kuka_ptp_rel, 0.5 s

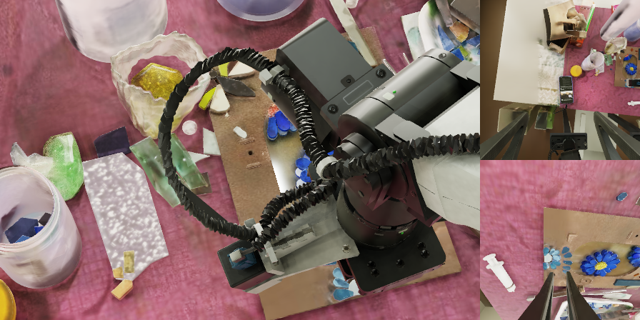R joints 18 108 76 -57 0 -73, 328 -124 48, 2 0 -100, 100 1 2, 18. L joints 12 78 99 -83 6 11, 280 272 306, 47 0 -88, 0 -100 0, 94. Camera 150 46 772, 36 -14 -92, -35 -94 0

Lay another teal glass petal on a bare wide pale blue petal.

R: PTP_REL {A1 2.11, A2 4.36, A3 1.58, A4 2.59, A5 -0.02, A6 16.81}
R: GRIP(18.6)
